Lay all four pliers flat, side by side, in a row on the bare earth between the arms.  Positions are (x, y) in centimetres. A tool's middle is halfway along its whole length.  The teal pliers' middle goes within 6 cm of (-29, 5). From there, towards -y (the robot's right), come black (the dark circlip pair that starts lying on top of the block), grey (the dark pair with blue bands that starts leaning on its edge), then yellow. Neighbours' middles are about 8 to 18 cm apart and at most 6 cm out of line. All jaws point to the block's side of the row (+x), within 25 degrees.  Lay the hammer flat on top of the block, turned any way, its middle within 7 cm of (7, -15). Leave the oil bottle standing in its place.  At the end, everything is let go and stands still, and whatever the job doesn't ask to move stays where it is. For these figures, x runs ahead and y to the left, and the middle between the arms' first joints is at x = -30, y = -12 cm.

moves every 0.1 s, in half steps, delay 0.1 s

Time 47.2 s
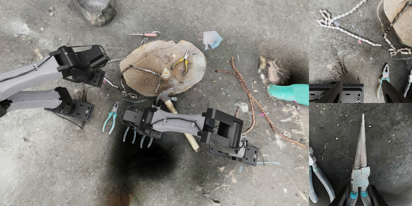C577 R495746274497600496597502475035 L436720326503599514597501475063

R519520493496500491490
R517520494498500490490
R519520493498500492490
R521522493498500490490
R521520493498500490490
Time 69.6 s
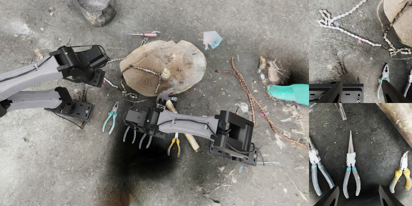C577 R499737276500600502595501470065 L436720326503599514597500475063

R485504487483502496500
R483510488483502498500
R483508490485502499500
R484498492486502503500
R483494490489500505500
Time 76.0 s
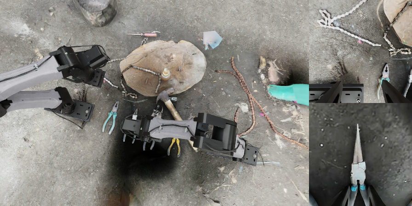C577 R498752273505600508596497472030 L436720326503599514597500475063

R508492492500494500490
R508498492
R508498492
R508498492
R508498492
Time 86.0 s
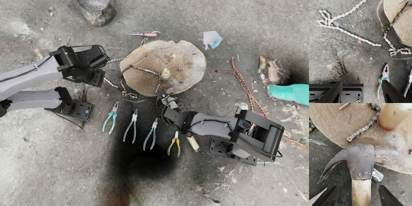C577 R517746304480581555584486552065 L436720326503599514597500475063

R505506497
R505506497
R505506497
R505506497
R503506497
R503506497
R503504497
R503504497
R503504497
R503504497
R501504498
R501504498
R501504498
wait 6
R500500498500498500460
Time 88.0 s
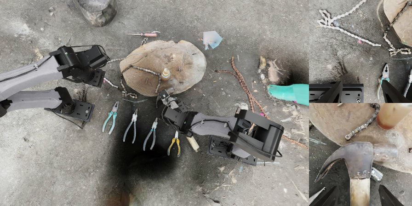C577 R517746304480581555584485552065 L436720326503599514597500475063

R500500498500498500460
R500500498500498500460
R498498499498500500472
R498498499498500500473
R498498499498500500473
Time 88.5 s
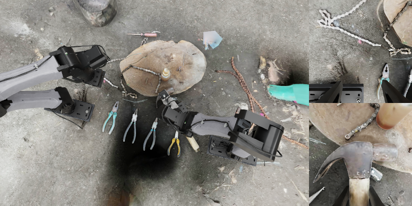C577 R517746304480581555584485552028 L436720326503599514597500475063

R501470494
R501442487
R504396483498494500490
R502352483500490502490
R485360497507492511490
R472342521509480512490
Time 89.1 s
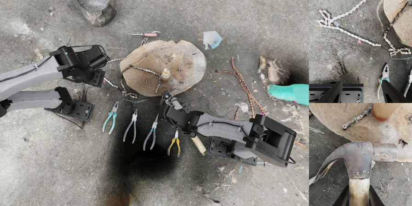C577 R522739300483585550582484555028 L436720326503599514597500475063

R477342534508468506490
R475334561505454503490
R473356560511466510490
R468354573511458514490
R467378571511456512490
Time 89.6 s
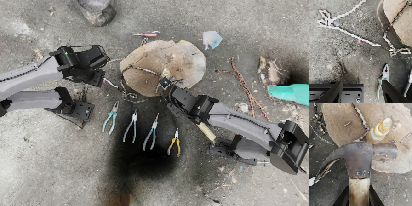C577 R521720308478587543572485567028 L436720326503599514597500475063

R463384580507452513490
R459394596511454514490
R457416570511462514490
R458428567511460514490
R460432573509458514490
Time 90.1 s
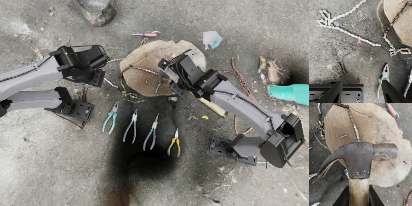C577 R521712323473590535557486581028 L436720326503599514597500475063

R454430591510454518490
R458426584515466519490
R458434582515464521490
R455442578513460520490
R451452588511454520490
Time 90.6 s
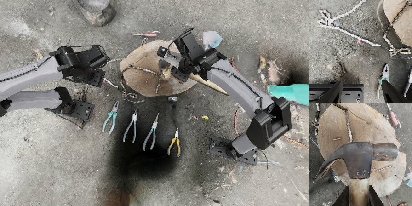C577 R521712336469592526542489590028 L436720326503599514597500475063

R458450574513462520490
R463456570513464520490
R462462566511460520490
R457470578509456521490
R460466565511464520490
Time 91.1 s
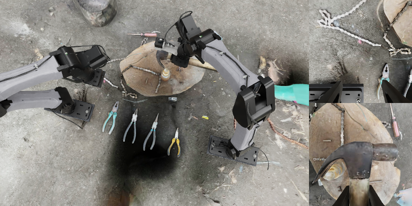C577 R519718351466592517524492597028 L436720326503599514597500475063

R464476556508464519490
R462482548507460519490
R456492556505456521490
R460484546507464521490
R467494534505464519490
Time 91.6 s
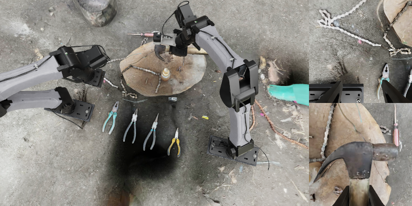C577 R517727363464593509506493600028 L436720326503599514597500475063

R467498526502462518490
R459502528503460520490
R460494522503468522490
R463490507501476520490
R463480500501484522490
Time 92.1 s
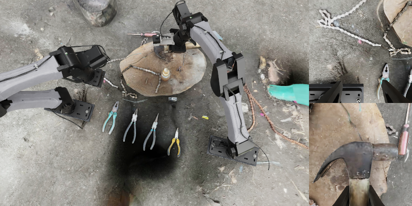C577 R517740370464593502489494599028 L436720326503599514597500475063

R457472502504488524490
R456472504504490524490
R456476504503492522490
R457480502501492522490
R461484501501494520490
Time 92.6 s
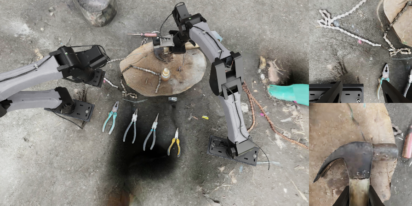C577 R516743370463593500485494599028 L436720326503599514597500475063

R463484500500494518490
R465486498500496518490
R466490496498496517490
R466494496498496517490
R466498494497496515490
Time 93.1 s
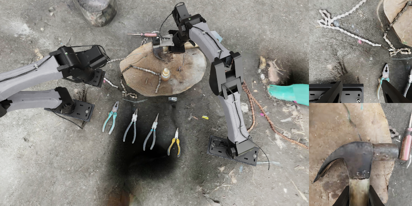C577 R515743371462592502485492598028 L436720326503599514597500475063

R467498491497496515490
R469496491495496514490
R471496488495496514490
R471494488494496512490
R471494488494496512490
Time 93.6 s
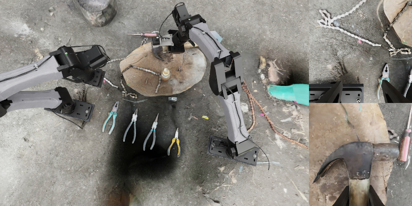C577 R515744372460592502484491598028 L436720326503599514597500475063

R471494488494496512490
R471494488494496512490
R473494488494496512490
R473494488494496512490
R477492489496496509490
R479492489496498509490
R479492489496498509490
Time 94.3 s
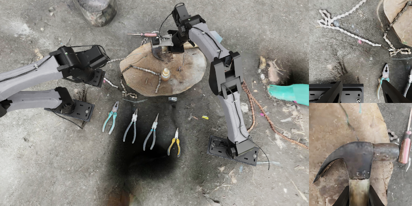C577 R514744372459591502484491598028 L436720326503599514597500475063

R479492489496498509490
R479492489496498507490
R479492489496498507490
R479492489496498509490
R479492489496498509490
R479492490496498507490
R479492489496498507490
R479492489496498507490
R470490486496498507490
R463490484496498507490
R459488483496498507490
R455488482497498507490
R454490480497496507490
R457490481497496507490
R464494486497498507490
R469498489499498506490
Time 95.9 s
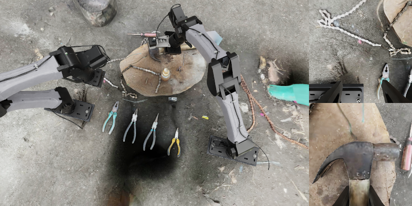C577 R510744370458591500484492598028 L436720326503599514597500475063

R473498492499498506490
R473498492499498506490
R473498492499498506490
R473498492499498506490
R473498492499498506490
R473498492499498506490
R475498491
R480498492
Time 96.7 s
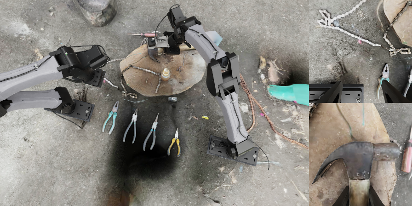C577 R509744370457590500484492598028 L436720326503599514597500475063

R482496494
R486498493
R486496495
R486498495
R486498495
R486496495
R486498495
R486496495
R486498495
R486498495
R486498495
R486494495499498504514
R486490495499498504508
R486482495499498504527
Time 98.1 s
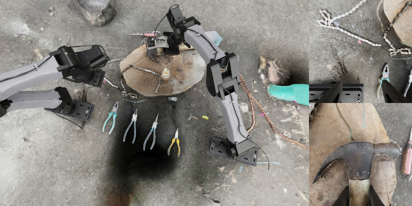C577 R506744369455589500483491598038 L436720326503599514597500475063

R499478496498500499518
R525454502497504497518
R544434504497504495508
R559426498492510494509
R567416495492514492506
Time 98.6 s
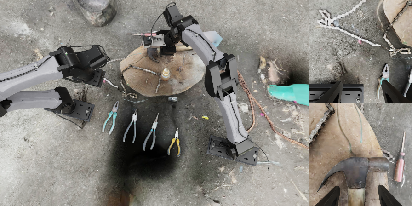C577 R503739370453588501482489598063 L436720326503599514597500475063

R573412497490530492505
R572402500490542492500
R566400501490554492500
R567414497487560489500
R573440495484564485500
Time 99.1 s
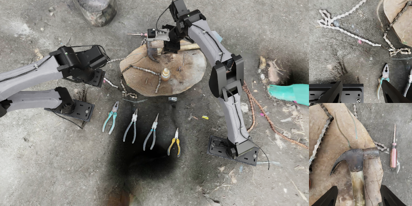C577 R508730370453588503497495600069 L436720326503599514597500475063

R578456498483566481500
R582462499483566481500
R584460501486568483500
R586456498488568482505
R584454501490570484505
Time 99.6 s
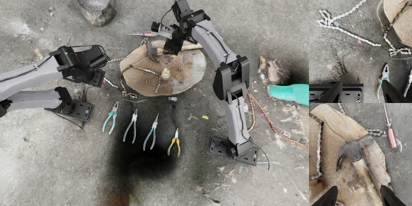C577 R514728367459591505530508595070 L436720326503599514597500475063

R581454504494568483500
R579458502494568483500
R578462500494568483500
R578464498494570485500
R577464496494570485500
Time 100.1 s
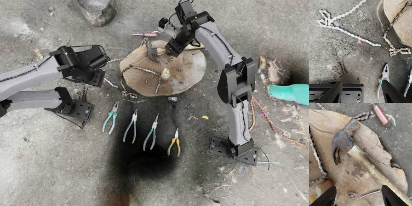C577 R520727364467594508561515578074 L436720326503599514597500475063

R577464494496570484500
R572464493498568482505
R571466489496568482505
R567466486496568482500
R566468483496568482500
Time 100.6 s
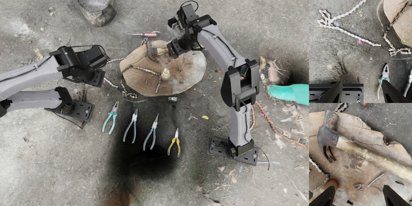C577 R525728360475596509585517550078 L436720326503599514597500475063

R562470477495568481500
R558468474495568481500
R552468469493566481500
R549470464491566479500
R550472460491566479505
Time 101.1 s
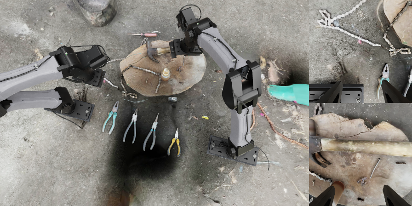C577 R528729357482598510597517516078 L436720326503599514597500475063

R551472455489566478505
R553474453489566478500
R551472453489564478500
R549472454488564476500
R548472452488564476500
